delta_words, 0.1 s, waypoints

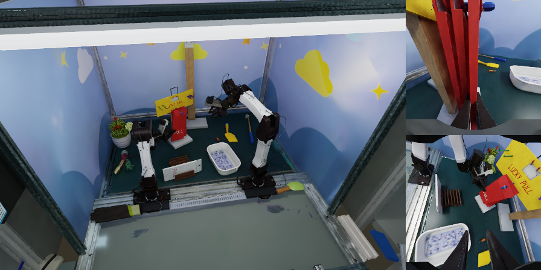R 47 720 1096, -72 69 9, -14 -28 95, 33. L -196 911 1188, 81 5 59, 59 2 -81, 9. Camera 1051, 0 62 78, 100 0 0

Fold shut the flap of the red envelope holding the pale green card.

R right 0 tipaway 0 open 1 L right 1 down 3 cw 1 tipright 1 close 9
